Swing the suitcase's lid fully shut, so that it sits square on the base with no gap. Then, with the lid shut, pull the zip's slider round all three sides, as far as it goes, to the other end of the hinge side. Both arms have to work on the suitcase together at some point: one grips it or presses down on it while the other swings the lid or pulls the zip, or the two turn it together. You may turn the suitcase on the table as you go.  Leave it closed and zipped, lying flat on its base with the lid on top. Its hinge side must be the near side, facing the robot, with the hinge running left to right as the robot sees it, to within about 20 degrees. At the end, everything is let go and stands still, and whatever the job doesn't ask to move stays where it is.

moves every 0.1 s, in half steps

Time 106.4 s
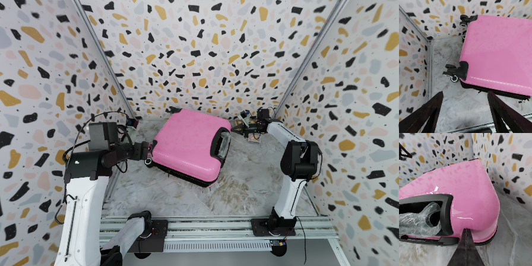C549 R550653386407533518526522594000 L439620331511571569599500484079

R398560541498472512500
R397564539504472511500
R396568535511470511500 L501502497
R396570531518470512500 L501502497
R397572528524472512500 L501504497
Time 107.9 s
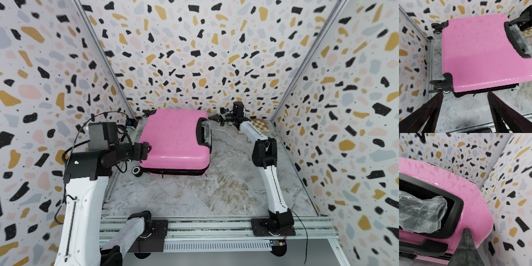C549 R517650408400507502499462592000 L439620331511571569599500484079

R473590498486498497500
R506590504483500496500
R508592503483502496500
R535588506483506496514
R558582509483512494508
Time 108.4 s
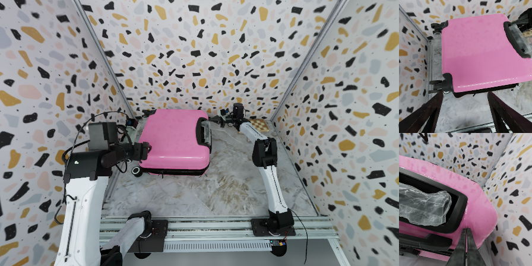C549 R519655407400507501498464593007 L439620331511571569599500484079

R549564511487510494505
R556530506495516498533
R552516496497520497536
R550516491497520497520
R532516505499518498500
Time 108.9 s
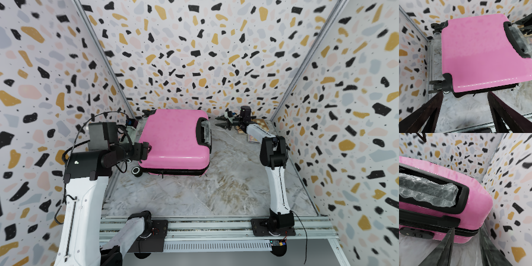C549 R530654405401508507504467594042 L439620331511571569599500484079

R528526510499518498538
R525540509495518498538
R526544505492518497521
R526538507492518497500
R525530509494518496500
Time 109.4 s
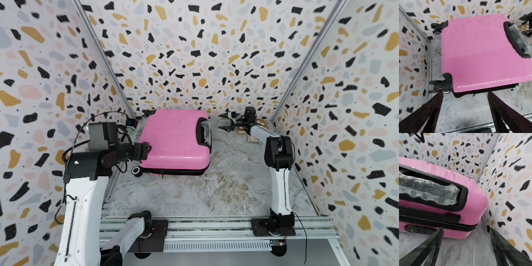C549 R535653403401508512509466593080 L439620331511571569599500484079

R522530511495518498500
R519534510493516498500
R519540510492516497500
R517542510492516497500
R513542512492514497500
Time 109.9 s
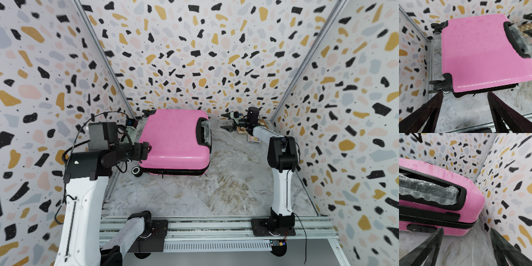C549 R538651402402507516513465593080 L439620331511571569599500484079

R508542514492512497500
R506542515492510497500
R506544515490510497500
R506544515490510497500
R505544513490510497500
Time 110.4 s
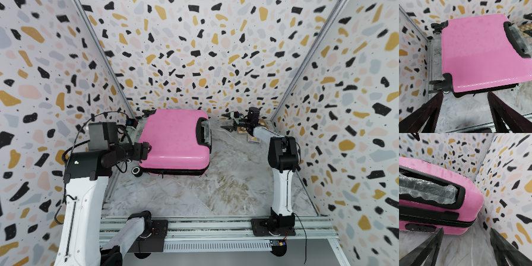C549 R538652403402508519515465593080 L439620331511571569599500484079

R504538509493506498500
R501530508494504500500
R500524504
R499524503
R500524500
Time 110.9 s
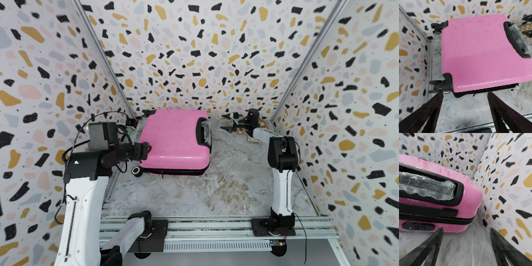C549 R539655404403509521517467593080 L439620331511571569599500484079

R500516500
R499506498
hold
R499496498
hold
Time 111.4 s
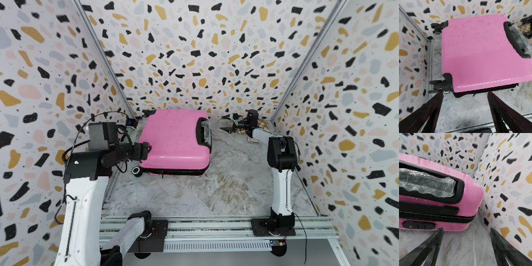C549 R539656404403509521517468593080 L439620331511571569599500484079

hold
hold
hold
hold
hold
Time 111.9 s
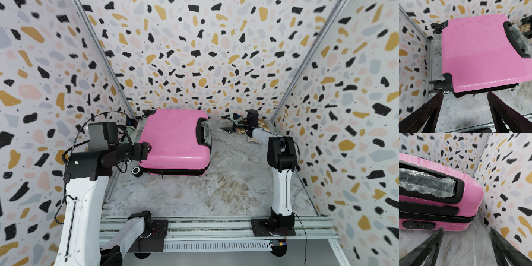C549 R539656404403509521517468593080 L439620331511571569599500484079

hold
hold
hold
hold
hold
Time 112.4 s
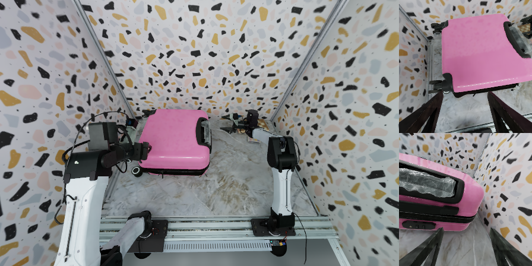C549 R539656404403509521517468593080 L439620331511571569599500484079

done
